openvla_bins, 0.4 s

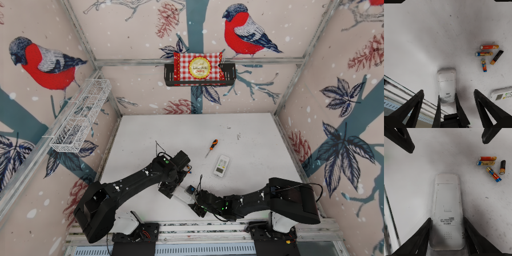R 5 360 817, -61 16 77, 53 -64 55, 56. L -81 279 799, 7 56 82, 54 -71 44, 89. Camera 875, 0 -64 -77

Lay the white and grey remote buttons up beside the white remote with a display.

145 117 128 94 128 143 110 132 101 105 176 160 127 246
